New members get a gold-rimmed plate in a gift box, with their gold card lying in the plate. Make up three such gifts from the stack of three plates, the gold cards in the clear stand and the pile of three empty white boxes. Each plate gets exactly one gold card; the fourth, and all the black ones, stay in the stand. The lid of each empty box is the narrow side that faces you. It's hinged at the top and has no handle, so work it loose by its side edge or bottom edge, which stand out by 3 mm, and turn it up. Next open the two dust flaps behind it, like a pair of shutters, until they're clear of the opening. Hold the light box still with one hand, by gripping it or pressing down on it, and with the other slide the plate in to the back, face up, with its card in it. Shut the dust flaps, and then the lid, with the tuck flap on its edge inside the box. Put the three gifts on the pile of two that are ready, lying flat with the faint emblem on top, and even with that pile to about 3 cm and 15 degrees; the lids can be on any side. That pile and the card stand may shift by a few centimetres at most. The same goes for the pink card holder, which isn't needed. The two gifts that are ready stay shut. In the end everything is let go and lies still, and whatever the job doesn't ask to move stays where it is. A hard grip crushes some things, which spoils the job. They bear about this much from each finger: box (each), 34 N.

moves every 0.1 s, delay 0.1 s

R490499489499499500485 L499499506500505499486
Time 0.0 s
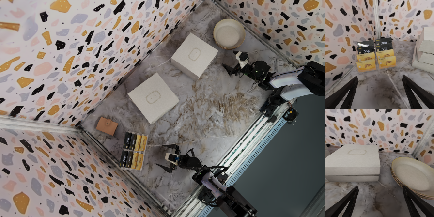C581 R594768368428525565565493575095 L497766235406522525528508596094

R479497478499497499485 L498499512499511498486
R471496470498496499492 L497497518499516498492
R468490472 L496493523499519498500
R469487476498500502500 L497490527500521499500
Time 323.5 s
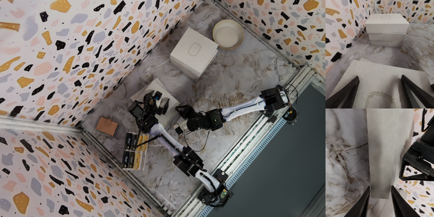C581 R523773295434562543452421539045 L500767314543543579588501452089

R499500501 L503519494491498499500
R498500502 L503519494491498499500
R498500502 L503519494491498499500
R498500501 L503519493491498499500
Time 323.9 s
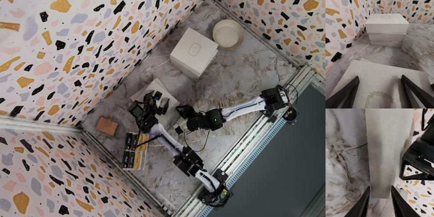C581 R523773295434562543452422540045 L500767314543543579588501452089

R498500501 L503519493491498499500
R498500501501501501525 L503519494491498499500
R498500501501501501525 L503519494491498499500
R499501500501500501515 L503519494491498499500
R500502496 L503519494491498499500
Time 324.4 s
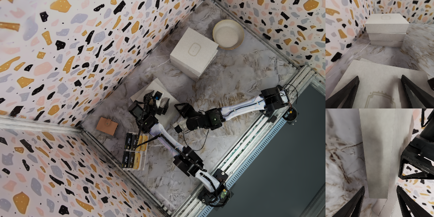C581 R522772297435561545454421540068 L500767314543543579588501452089

R500502494 L503519494491498499500
R500502494 L503519494491498499500
R501503494 L503519493491498499500
R501503496 L503519494491498499500
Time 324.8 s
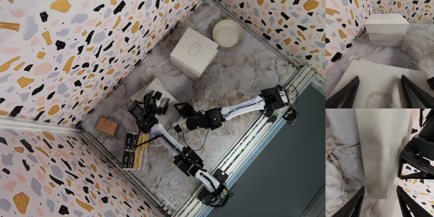C581 R522772297434560545455421540069 L500767314543543579588501452089

R509497493499499500500 L503519494491498499500
R517492489 L503519494491498499500
R520491489491499503500 L503519494491498499500
R517483492483499508500 L503519493491498499500
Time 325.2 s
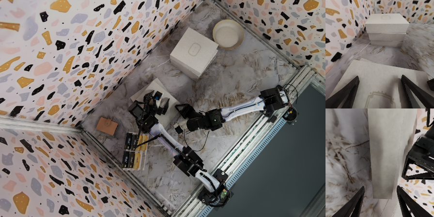C581 R525775295435562544453421540069 L500767314543543579588501452089

R513481497476499511500 L503519493491498499500
R507483497472498512500 L503519494491498499500
R502484499470499514500 L503519494491498499500
R500483499469499515500 L503519493491498499500
